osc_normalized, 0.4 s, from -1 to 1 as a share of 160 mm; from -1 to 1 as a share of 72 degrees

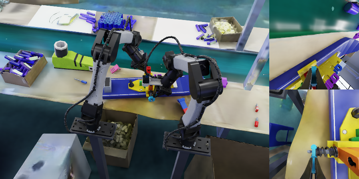R 194 -46 76, -14 45 -88, 97 23 -4, 6. L 384 20 50, -11 -62 -78, 20 -78 59, 9. Camera -579 -89 970, 66 12 -74, 19 -98 0

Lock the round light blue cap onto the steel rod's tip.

[-0.014, -0.040, -0.029, 0.140, 0.043, 0.016, 1.00, 0.000, 0.001, 0.000, -0.048, -0.011, -0.002, 1.00]
